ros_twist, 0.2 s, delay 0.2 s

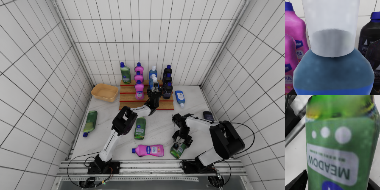R 141 -221 26, -32 -1 -95, 62 75 -22, 77. L 548 -44 200, 100 0 0, 0 -100 1, 72. Camera -120 54 889, 64 0 -76, 0 -100 -1

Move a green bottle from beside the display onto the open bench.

right_twist: {linear: {x: 0.004, y: -0.001, z: 0.023}, angular: {x: 0.02, y: 0.00, z: 0.00}}
right_gripper: {position: 0.092}
left_twist: {linear: {x: 0.002, y: 0.000, z: -0.118}, angular: {x: 0.03, y: 0.05, z: 0.01}}
left_gripper: {position: 0.057}
